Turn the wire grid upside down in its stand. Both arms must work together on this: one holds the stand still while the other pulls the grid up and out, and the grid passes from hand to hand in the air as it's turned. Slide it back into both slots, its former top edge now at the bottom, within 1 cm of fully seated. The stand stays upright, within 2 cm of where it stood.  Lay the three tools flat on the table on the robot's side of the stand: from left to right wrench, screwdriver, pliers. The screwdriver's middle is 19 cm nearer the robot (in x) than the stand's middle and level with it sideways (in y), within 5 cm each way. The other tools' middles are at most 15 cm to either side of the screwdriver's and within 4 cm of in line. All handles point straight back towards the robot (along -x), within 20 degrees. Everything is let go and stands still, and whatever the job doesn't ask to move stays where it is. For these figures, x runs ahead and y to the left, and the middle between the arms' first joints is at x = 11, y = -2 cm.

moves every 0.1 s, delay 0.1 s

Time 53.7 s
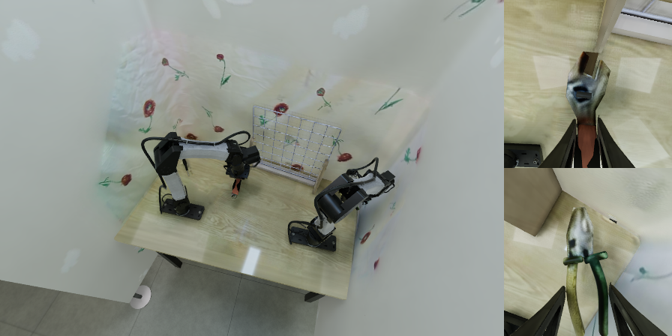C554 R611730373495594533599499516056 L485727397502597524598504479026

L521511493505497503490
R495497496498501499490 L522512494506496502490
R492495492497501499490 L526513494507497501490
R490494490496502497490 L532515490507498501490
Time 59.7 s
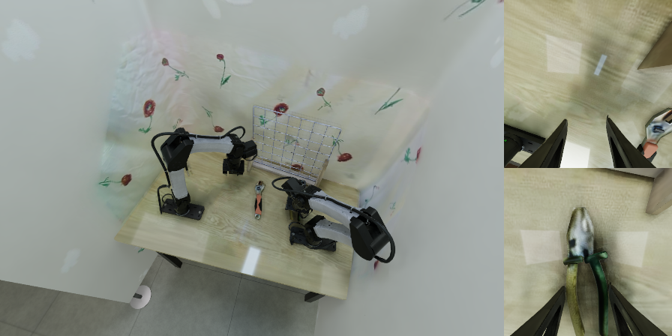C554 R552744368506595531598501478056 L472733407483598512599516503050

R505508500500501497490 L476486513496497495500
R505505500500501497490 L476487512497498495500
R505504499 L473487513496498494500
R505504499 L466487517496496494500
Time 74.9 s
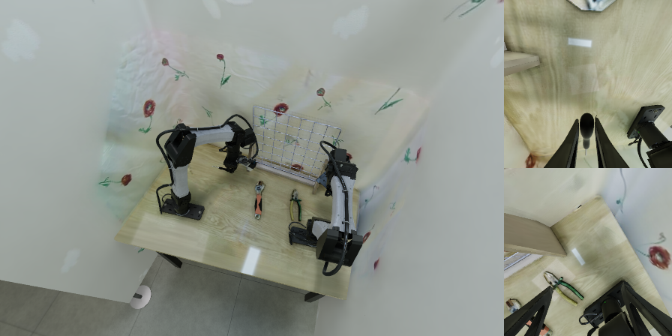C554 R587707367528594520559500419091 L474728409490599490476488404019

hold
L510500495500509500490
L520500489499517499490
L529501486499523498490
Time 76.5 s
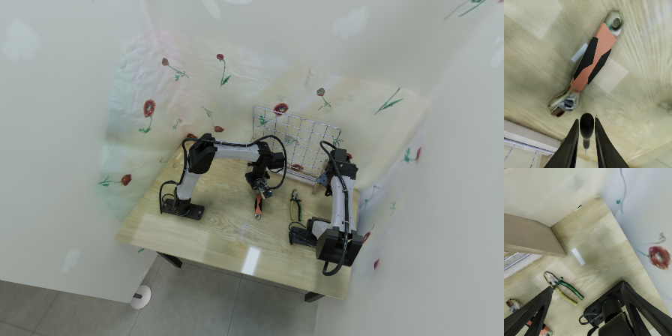C554 R587707367528594520559500419091 L504732386490599494410488457019

L538501477500528494490
L537501476501528494490
L536501476501527494490
L536502475501527494490
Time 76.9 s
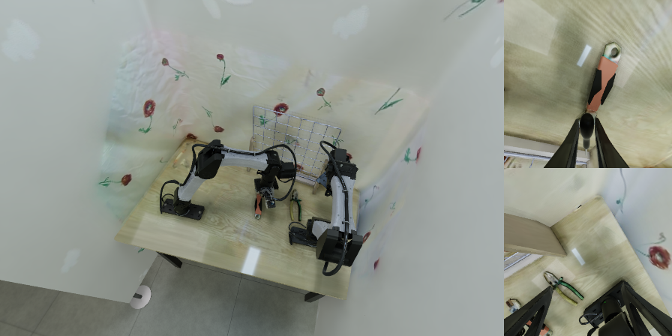C554 R587707367528594520559500419091 L515734376492600496402491485019

L536503475501527494490
L532507478501525494490
L529511480501523494490
L521520489502516495490
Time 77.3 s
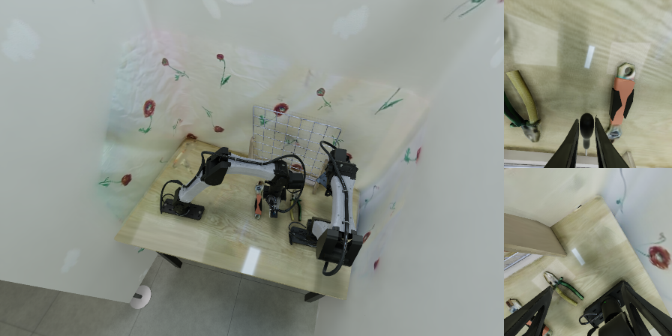C554 R587707367528594520559500419091 L524738367496600496401496512019

L515527495502510497490
L506526500502505499490
L498526502502503502490
L497518502502502502490
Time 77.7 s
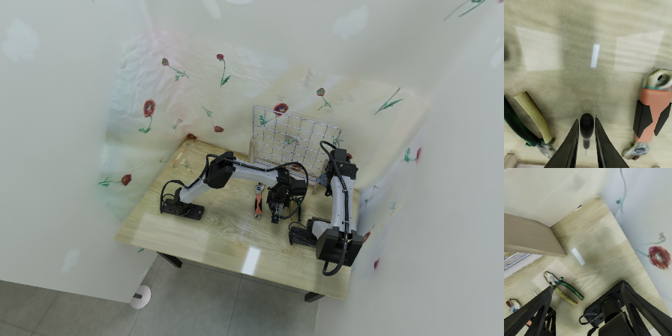C554 R587707367528594520559500419091 L529746364500600497402501522019

L498511502
L498511502
L498511502
L498511502501501501528
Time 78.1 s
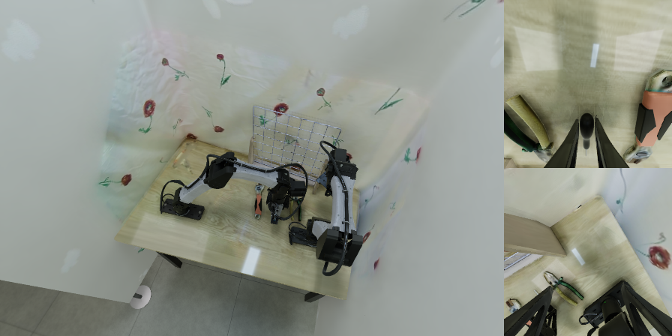C554 R587707367528594520559500419091 L529746364500600497403501522019

L498511502501501501528
L497509502501501502521
L499505502
L500504502
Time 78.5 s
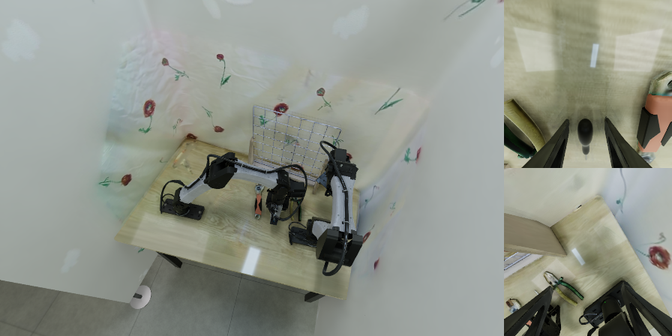C554 R587707367528594520559500419091 L528748364500600497403501523045

L500503502
L500498502
L500492502
L502476503
L503459504501499499500
L506450512500493495540
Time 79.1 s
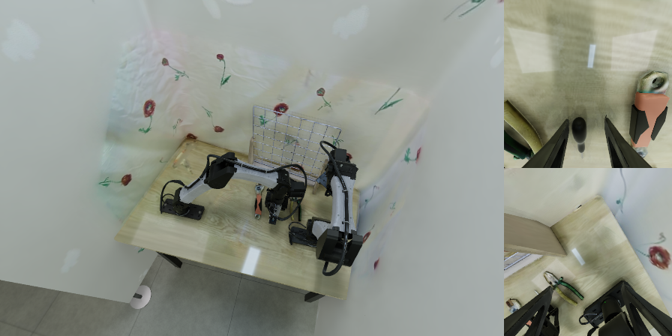C554 R587707367528594520559500419091 L526745364496600497403496523045

L505447521500488492540
L499445530499481490526
L497439539498475487508
L493438540498472486500
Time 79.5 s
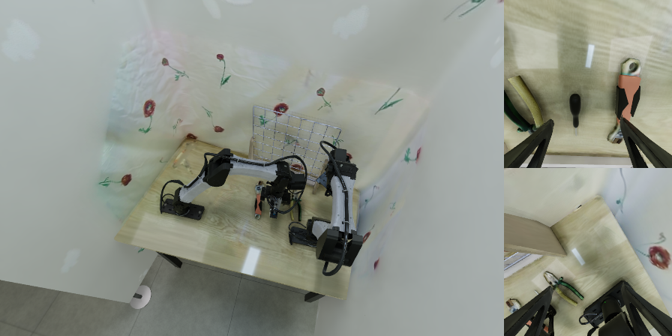C554 R587707367528594520559500419091 L525736370497600497401497514089

L486445537497472488500
L482454533496472491500
L480458531495472491500
L480459530495472491500
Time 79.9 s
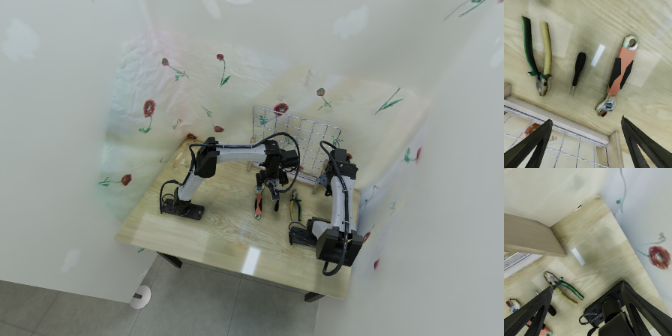C554 R587707367528594520559500419091 L521721385509600497402508484091

L480458528496472490500
L484464521496477491500
L486470515497482493500
L491479507497488495500
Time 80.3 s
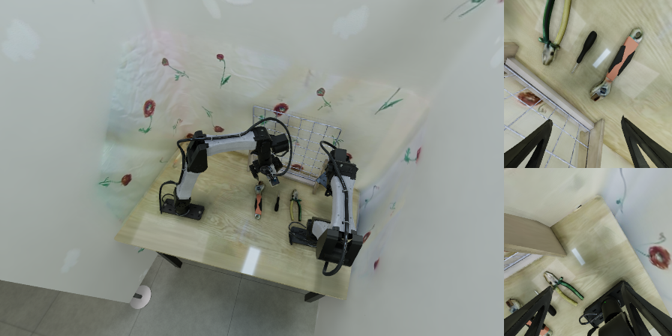C554 R587707367528594520559500419091 L517713393517599498409514462091

L493484502498492496500
L495486500498495496500
L496485500499496496500
L496483500499496496500
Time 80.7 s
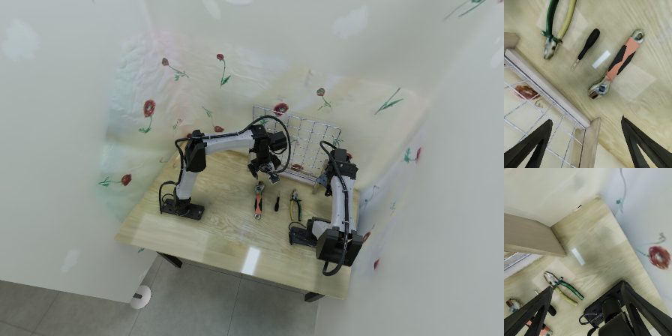C554 R587707367528594520559500419091 L516713394516599497410513458091

L496483501499496496500
L497485501499497496500
L498492501
L499498500
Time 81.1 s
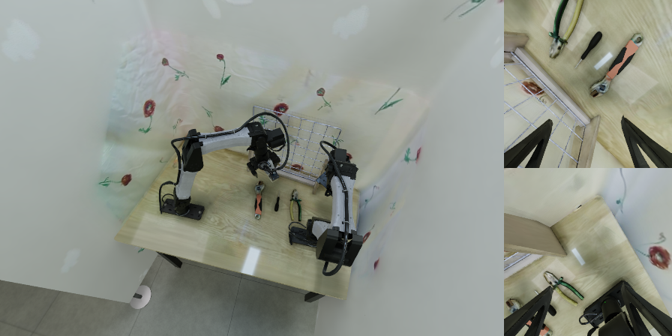C554 R587707367528594520559500419091 L515709394521598497412517455091

L500501499
hold
hold
hold
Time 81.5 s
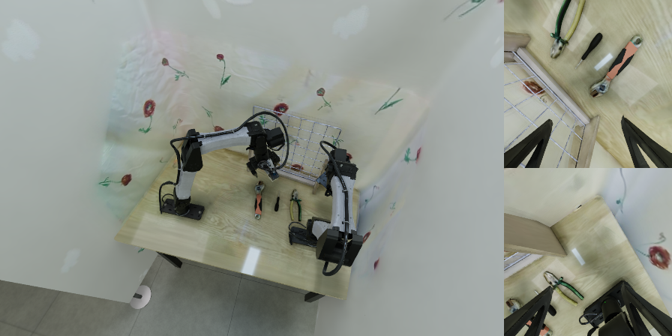C554 R587707367528594520559500419091 L515709394521598497412517455091

hold
hold
hold
hold
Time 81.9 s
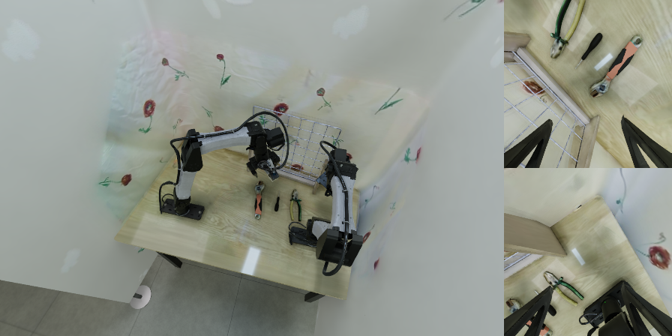C554 R587707367528594520559500419091 L515709394521598497412517455091

hold
hold
hold
hold
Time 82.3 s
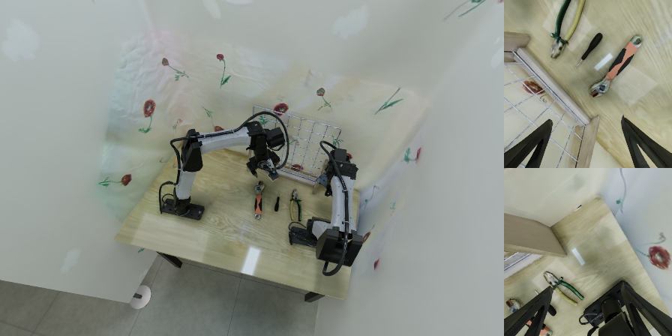C554 R587707367528594520559500419091 L515709394521598497412517455091

done
